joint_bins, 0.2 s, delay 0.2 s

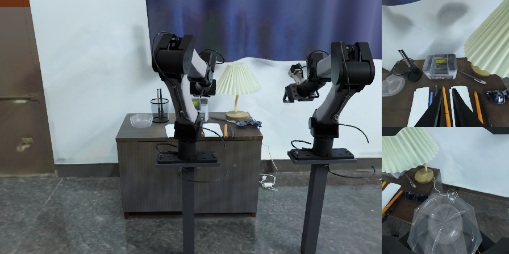R joints -7 49 25 -14 -17 -13, 285 -207 313, 78 21 -59, 26 -97 -1, 60. L joints -23 60 29 2 -20 -7, 329 160 338, 88 1 -47, -3 -100 -7, 20. Camera -1026 257 691, 94 -4 -35, -4 -100 -1

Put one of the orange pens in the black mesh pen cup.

128 128 128 128 128 128 136 108 139 139 104 124 108 57
